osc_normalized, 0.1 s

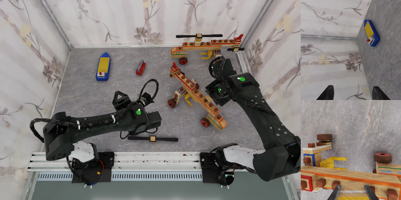R 261 -259 183, 35 -4 -94, -76 -60 -26, 31. L 229 159 230, 87 43 -25, -17 -22 -96, 49. Camera -127 9 879, 47 2 -88, 1 -100 -2

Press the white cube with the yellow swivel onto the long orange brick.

[0.004, -0.002, -0.001, 0.000, -0.005, 0.002, 1.00, 0.000, 0.000, 0.000, 0.000, 0.000, 0.000, -0.02]
